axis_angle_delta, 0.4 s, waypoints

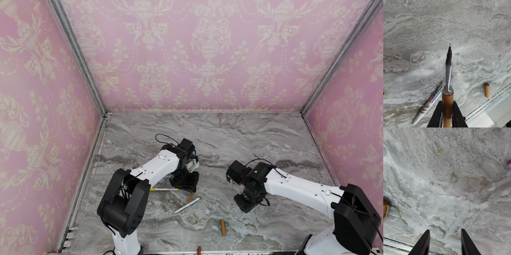R 186 -122 60, -3 -3 -100, 54 -84 1, 36. L 251 84 63, -17 -38 -91, -29 -86 42, 10. Camera -93 111 891, 63 -3 -78, -2 -100 2

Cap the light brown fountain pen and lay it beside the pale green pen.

right position: -4.4 4.6 0.5; rotation: 0.05 -0.07 -1.00 25.2; gripper: 3.7
left position: -1.3 -2.6 1.1; rotation: -0.86 0.30 -0.42 23.7; gripper: 0.3
